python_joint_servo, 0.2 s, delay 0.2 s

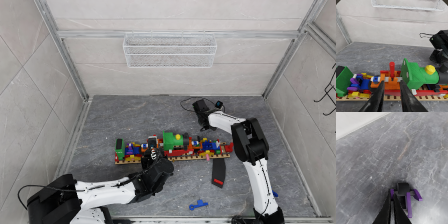R joints 23 137 99 -28 38 53, 529 -200 26, 53 -46 -72, -64 -77 2, 6. L joints -60 75 28 17 -60 -29, 279 113 176, 97 5 -26, 6 -100 5, 30. Camera -120 65 888, 64 -1 -77, 0 -100 1
right.servo_j([0.397, 2.388, 1.730, -0.497, 0.670, 0.925])
right.gripper.move(0.006)
left.servo_j([-1.045, 1.307, 0.492, 0.295, -1.048, -0.504])
left.gripper.move(0.030)

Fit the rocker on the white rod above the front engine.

right.servo_j([0.398, 2.369, 1.730, -0.507, 0.673, 0.924])
right.gripper.move(0.000)
left.servo_j([-1.058, 1.356, 0.573, 0.333, -1.077, -0.402])
left.gripper.move(0.031)
